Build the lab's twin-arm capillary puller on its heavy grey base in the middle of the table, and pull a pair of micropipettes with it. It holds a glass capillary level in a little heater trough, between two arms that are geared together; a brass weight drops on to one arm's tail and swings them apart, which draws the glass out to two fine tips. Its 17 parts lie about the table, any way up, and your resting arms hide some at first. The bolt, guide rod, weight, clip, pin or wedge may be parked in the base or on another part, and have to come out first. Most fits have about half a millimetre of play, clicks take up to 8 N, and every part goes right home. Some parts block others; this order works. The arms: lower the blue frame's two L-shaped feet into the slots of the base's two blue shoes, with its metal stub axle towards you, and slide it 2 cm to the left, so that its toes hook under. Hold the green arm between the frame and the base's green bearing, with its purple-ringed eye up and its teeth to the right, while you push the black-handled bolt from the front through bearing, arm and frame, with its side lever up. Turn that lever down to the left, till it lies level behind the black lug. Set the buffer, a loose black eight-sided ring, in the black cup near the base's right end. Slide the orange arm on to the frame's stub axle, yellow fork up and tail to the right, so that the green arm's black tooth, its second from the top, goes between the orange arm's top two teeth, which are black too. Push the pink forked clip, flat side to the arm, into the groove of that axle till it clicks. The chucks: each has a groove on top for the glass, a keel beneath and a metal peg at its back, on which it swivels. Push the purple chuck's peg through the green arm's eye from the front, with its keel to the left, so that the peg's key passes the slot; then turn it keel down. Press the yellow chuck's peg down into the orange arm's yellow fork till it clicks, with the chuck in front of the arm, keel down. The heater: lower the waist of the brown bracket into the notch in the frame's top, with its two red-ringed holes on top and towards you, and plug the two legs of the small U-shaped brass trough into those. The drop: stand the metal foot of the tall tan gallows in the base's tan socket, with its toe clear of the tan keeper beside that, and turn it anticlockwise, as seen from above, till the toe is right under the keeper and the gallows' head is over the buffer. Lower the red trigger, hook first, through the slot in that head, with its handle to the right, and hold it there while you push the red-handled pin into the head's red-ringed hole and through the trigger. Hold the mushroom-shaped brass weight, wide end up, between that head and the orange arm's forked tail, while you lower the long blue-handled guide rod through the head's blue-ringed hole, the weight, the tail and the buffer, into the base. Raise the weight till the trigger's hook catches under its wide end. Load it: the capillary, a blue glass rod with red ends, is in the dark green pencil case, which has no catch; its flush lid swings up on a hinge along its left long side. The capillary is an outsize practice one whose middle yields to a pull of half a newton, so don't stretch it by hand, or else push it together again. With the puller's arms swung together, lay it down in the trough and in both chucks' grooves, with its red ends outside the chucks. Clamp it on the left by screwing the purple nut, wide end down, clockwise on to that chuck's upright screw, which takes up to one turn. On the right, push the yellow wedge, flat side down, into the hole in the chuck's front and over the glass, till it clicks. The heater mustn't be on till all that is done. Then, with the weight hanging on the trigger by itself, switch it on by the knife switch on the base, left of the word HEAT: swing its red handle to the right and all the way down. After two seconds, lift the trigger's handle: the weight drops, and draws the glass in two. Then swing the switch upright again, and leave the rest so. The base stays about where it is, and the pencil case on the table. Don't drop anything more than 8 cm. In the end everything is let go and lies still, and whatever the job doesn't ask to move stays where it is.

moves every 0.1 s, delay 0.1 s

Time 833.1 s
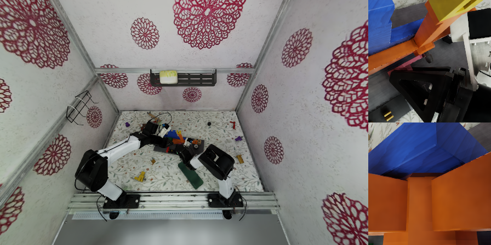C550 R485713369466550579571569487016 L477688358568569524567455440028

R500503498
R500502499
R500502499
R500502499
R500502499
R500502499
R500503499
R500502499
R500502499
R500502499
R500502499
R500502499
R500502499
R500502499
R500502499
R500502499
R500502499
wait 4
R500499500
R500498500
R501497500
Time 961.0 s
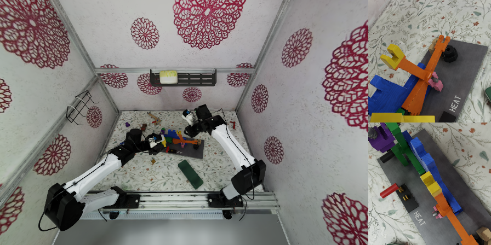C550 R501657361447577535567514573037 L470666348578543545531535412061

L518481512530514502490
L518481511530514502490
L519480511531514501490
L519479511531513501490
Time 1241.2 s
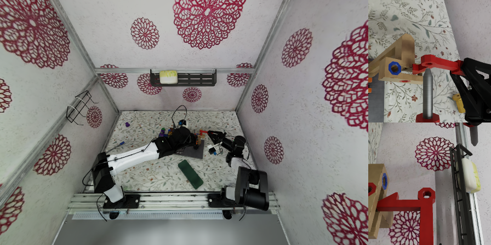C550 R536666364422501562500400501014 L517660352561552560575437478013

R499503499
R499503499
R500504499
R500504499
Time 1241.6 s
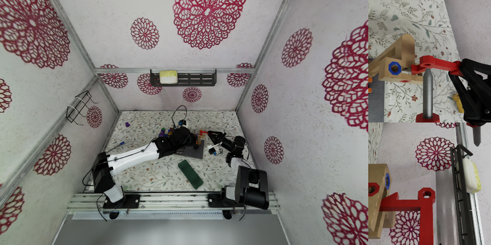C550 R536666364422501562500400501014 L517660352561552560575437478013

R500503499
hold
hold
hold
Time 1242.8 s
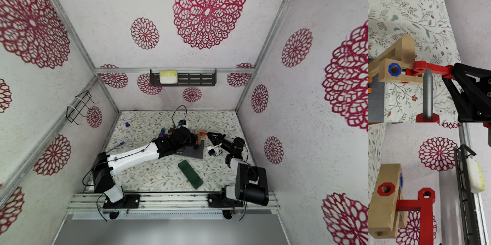C550 R536670364422501562500400502014 L517660352561552560575437478013

R499505501
R499505501
R499505500
R499506500
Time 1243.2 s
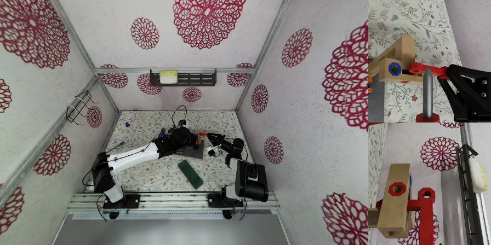C550 R536672364422501562500400502014 L517660352561552560575437478013

R499505500
R499505501
R499505501
R499505501
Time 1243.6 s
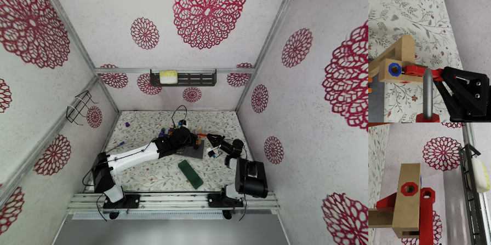C550 R537674364422501562500400502014 L517660352561552560575437478013

R499505500
R499506500
R499506500
R499505501
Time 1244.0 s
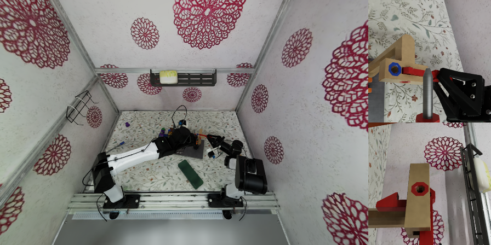C550 R537677364422501562500400502014 L517660352561552560575437478013

R499502500
hold
hold
hold
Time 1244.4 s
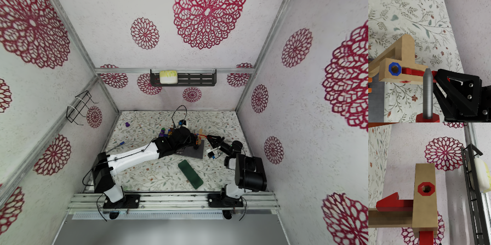C550 R537677364422501562500400501014 L517660352561552560575437478013

hold
L499507496496502500490
L499514493493505500490
L500525486488509500490
L499536480484512501490
L497545478480513501490
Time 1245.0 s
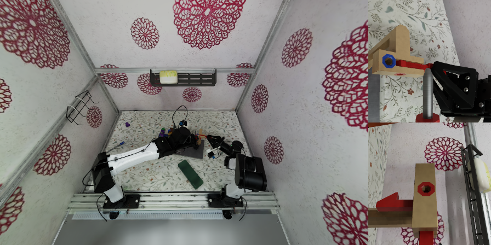C550 R537677364422501562500400501014 L518663349566555552572435477013

L497546476478514501490
L498535481483511501490
L499532482483510501490
L499531482483510501490
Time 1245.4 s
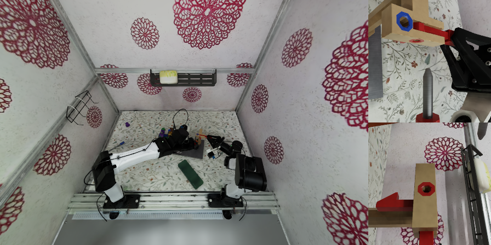C550 R537677364422501562500400500014 L518671346570561539570432480013

L502528491486508501490
L504525497489505502490
L506519501492503502490
L506509502495502501490
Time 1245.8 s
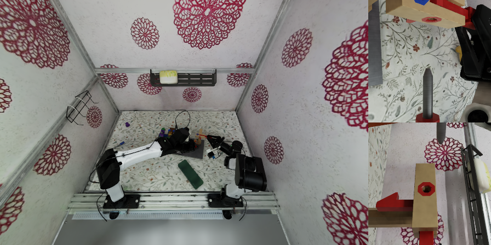C550 R537677364422501562500400500014 L520679344571565527570431483013

L505500504497502499490
L503499504497502499490
L503501505497501500490
L503504505497501501490
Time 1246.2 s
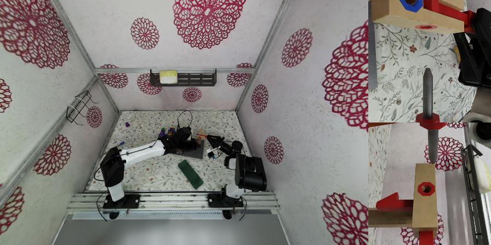C550 R537677364422501562500400500014 L523678346572564526569429483013

L502505505497501502490
L500505503497501502490
L498505501497501501490
L496505499498501501490
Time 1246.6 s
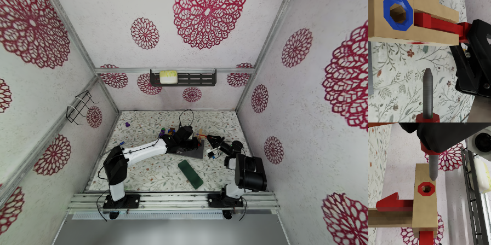C550 R537677364422501562500400500014 L524678348572564526569429483013

L496505499
L496505499
L496505499
L496505499
L496505499
L496505499
L497505498
L497505498
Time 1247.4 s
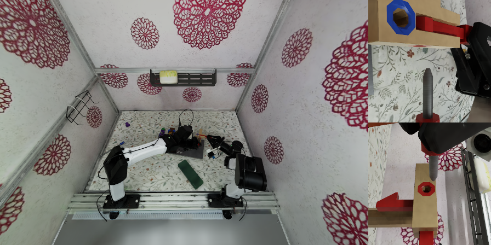C550 R537677364422501562500400500014 L524678348572564526569429484013

L498505497
L498504498
L498504498
L498504498
L498504498
L498504498
L498504498
L498504499
L498503499
L498503499
L498503499
L498503499
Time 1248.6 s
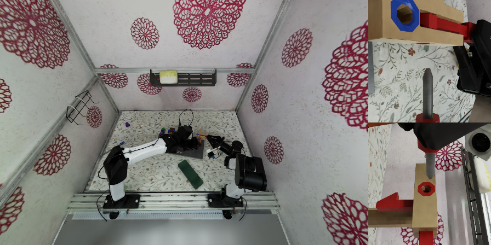C550 R537677364422501562500400500014 L524678348572565525569429484013

L498503499
L498503499
L499502499
hold
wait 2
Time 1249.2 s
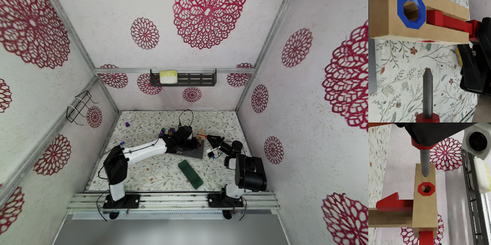C550 R537677364422501562500400500014 L523679348572565524569430484013

L493500491
L485500482
L483498480502498499490
L489485484507496495490
L500475496514490491490
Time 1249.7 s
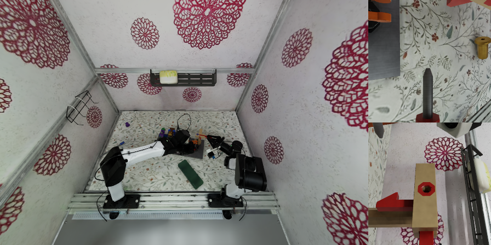C550 R537677364422501562500400500014 L517686343568570522573433487013

L507477503518486490490
L510480511520481490490
L511481517521479489490
L513479521520480489490
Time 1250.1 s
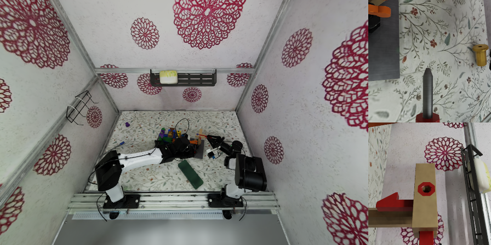C550 R537677364422501562500400500014 L518687340567565536573433484013

L514478523517482489490
L512481520512486491490
L510488517508490494490
L510489514505493495490
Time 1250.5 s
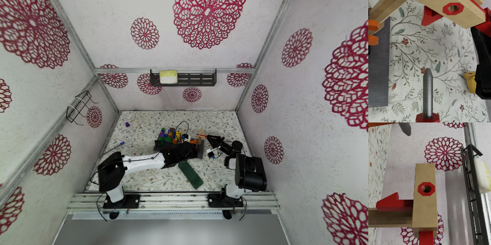C550 R537677364422501562500400500014 L521685344565554554571432483013

L512487512504495495490
L514485511503496495490
L515484511503497494490
L514485510502497495490
